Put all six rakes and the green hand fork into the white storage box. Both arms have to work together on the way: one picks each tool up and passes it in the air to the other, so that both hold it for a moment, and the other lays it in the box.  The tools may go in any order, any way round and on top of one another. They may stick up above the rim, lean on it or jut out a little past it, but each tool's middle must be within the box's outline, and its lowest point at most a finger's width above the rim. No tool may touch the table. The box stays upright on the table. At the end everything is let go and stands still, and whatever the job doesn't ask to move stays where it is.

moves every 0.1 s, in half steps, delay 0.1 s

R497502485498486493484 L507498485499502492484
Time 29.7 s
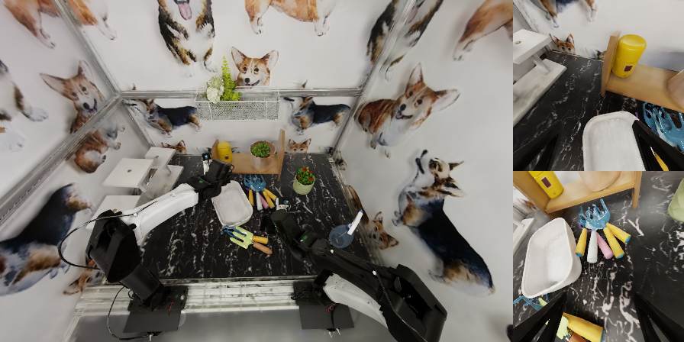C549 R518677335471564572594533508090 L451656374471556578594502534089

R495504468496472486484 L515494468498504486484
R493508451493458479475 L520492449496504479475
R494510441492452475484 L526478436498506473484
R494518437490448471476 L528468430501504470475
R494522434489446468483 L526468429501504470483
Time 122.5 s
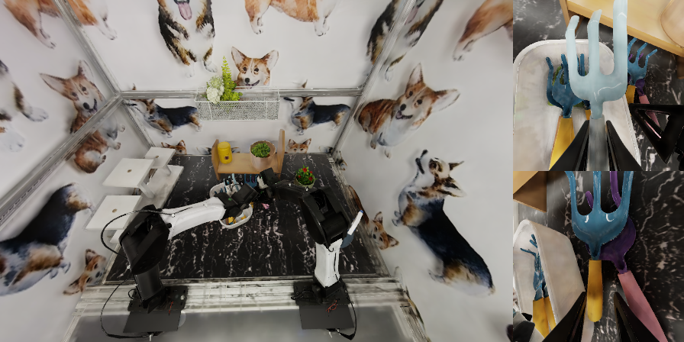C549 R498694368450582528586550508037 L479684355488577563594488533020

R477492538513504506500 L495526503506496499490
R480494535512502504500 L496514505507498498490
R482492532509502505500 L494514501
R483490527509502505500 L493516497
R487492523507502503500 L491512498500498503516
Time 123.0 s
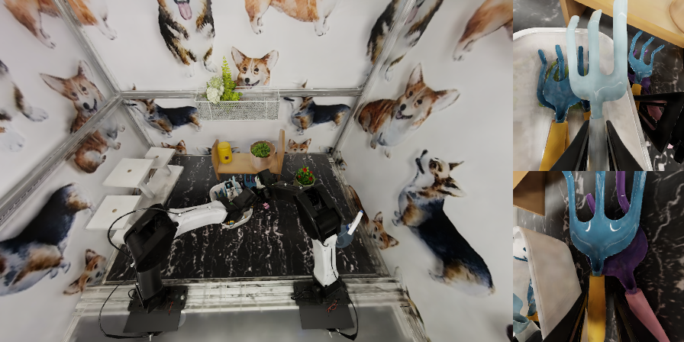C549 R495697371449580531585551508037 L479688356488576564593486533020

R489494520506502502500 L491512495500498503516
R492494517506502502500 L490512497500498503514
R493496515 L491514495
R494496513 L489500494
R494496513 L489484494
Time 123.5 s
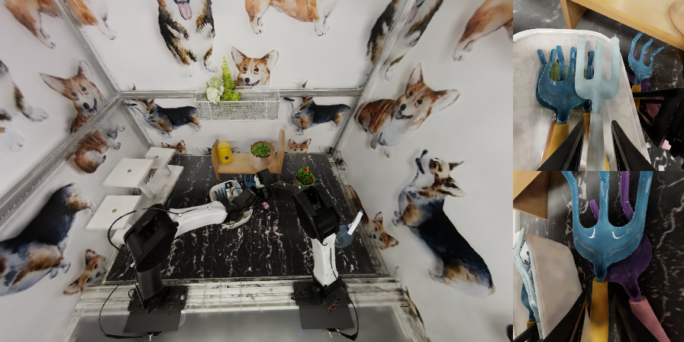C549 R494696372448579532585552508036 L479689356488575565593486534034

R496496512 L489456494498502499500
R496496512 L488430493498502493500
R497496510 L491410495501506483500
R497496510 L497398497501508473500
R497496510 L497416500502508476500
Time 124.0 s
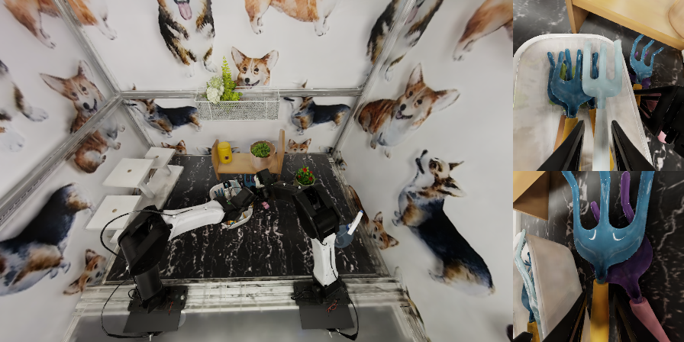C549 R494696373448579532585552508036 L477684354489576565593485533034

R497496507 L495436496499510476500
R498496506 L496454492496512479500
R499496502 L495458491496512479500
R499496502 L498464493498510483500
R499496502 L498466493499510482500
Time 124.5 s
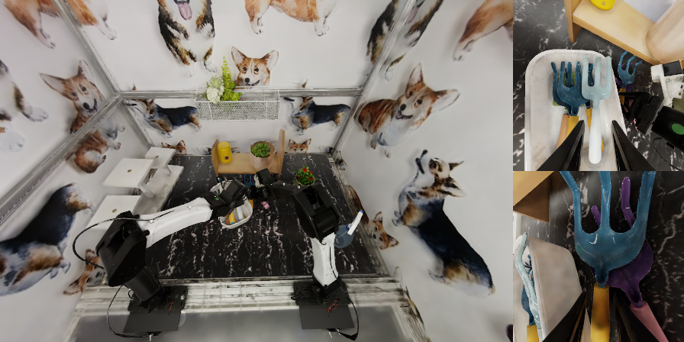C549 R494696374448579533585552508036 L476675355499576565591474531034

L496470492501512480500
R499496502 L492470491500512477500
R499496502 L492472494501512473500
L500476497504514470500
L505484497505514471500
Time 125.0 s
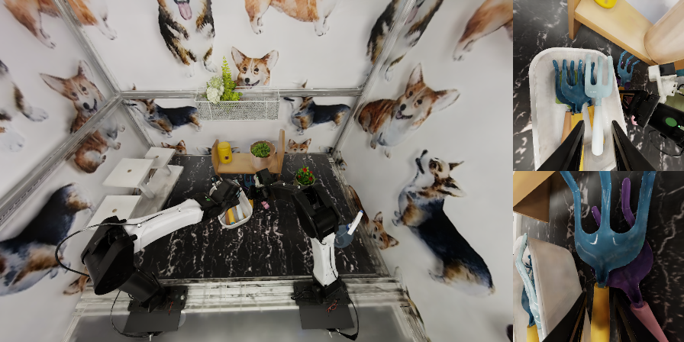C549 R493696374448579533585552508036 L473674353508577564589466530034

L510480498505512478500
L514472501507510482500
L516464505507508485500
L510466503507508488500
L507470501505506491500
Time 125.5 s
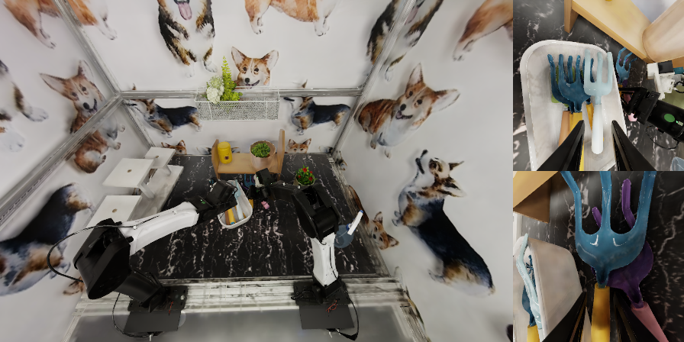C549 R493696374448579534585552509036 L473675353515576563587460528034

L504470501505506491500
L504474501503506493500
L503484503504504495500
L503496500
hold
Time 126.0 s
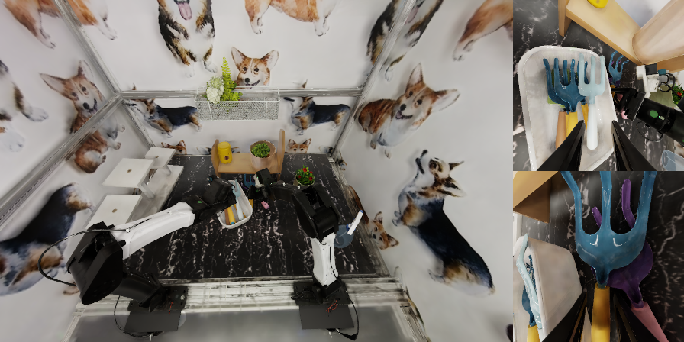C549 R493696374448579534585552509036 L474671353520574565586455524034

L501504498
hold
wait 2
R500498500500500500464
R500498500500500500464
R500498500500498500481
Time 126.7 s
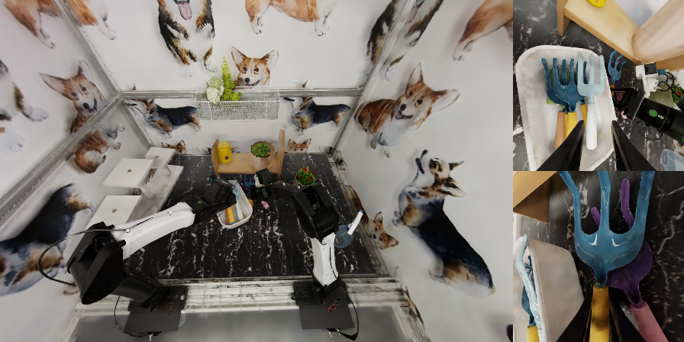C549 R494696374448579534585552508020 L474671353520574565586455524034

R500498500500498500481
R500498500500498500481
R502496494497492503490
R504492488496486505490
R511490480495478509490
R512488469493472512490
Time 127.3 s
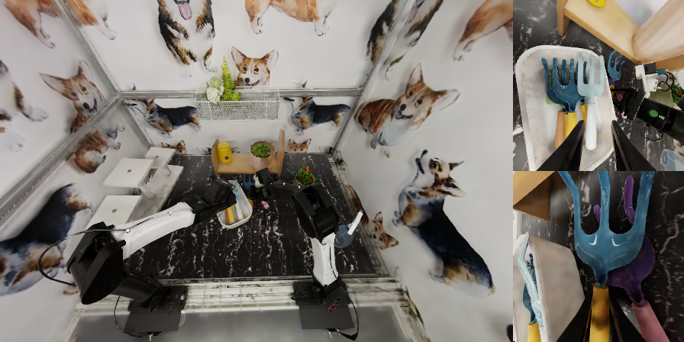C549 R493696373447579531584553510021 L474671353520574565586455524034

R517484460492470514490
R522480451490468512490
R526476439491474511490
R532474428491478508490
R536462429495484506490 L488498498499502489505
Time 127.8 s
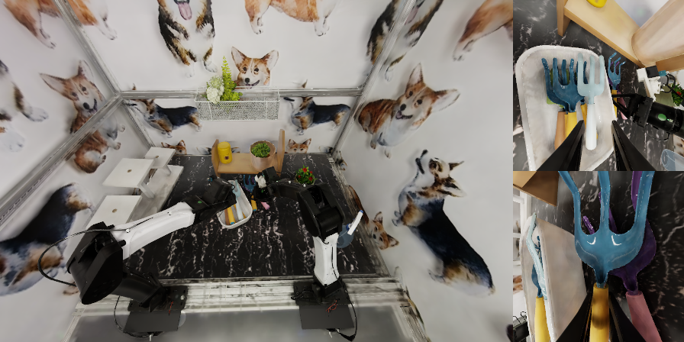C549 R497695368439576520579559518021 L474671353520574565586455524034

R539448439498490506490 L478494495499506479505
R535426454497492510490 L473488492498510470500
R529412464496494515490 L477470494502512466500
R521424471495494516490 L495464496505514468500
R495424478492494522490 L502468494505516468500
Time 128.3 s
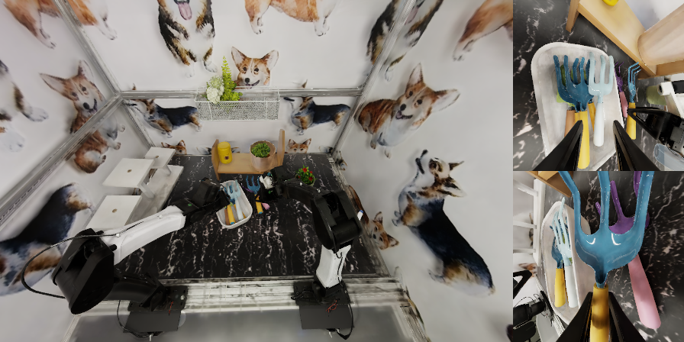C549 R503684360434574516575563520021 L467672352528573563581447526038

R470418483489492530490 L501472493505518468500
R456416488489494532490 L498474493504516470500
R441420491487496536490 L497470495507516469500
R426434487486496537490 L499466494507518469500
R416440486486494537490 L498468493507518469500
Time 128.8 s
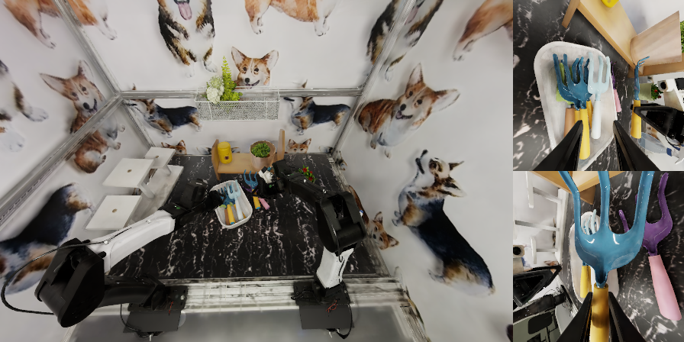C549 R498672360424564512565574518021 L464671351541567562573435523038

R408448493487494538490 L496466492507518469500
R406456502487496538490 L496466492508518468500
R411468505486498537490 L498466490507518469500
R408472506486498540490 L498464490508518468500
R406468509487498541490 L496462489508520465500
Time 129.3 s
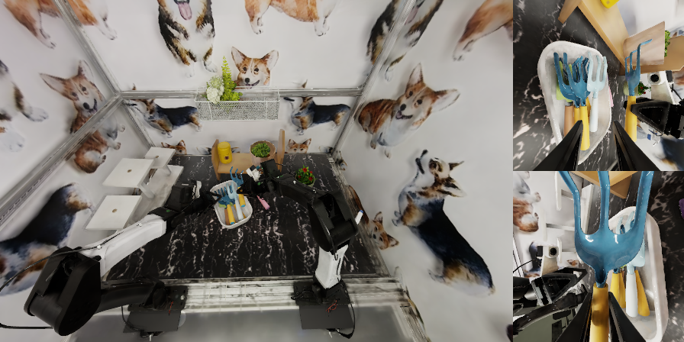C549 R481666359413549506549586513021 L460669350553560560562424520038

R418468509490496538490 L499462489508518468500
R421468509489496542490 L494460488508518465500
R428464509491496544490 L496458486509520463500
R444466509494498539490 L497460488508518468500
R451468504494496539490 L497460488508518468500
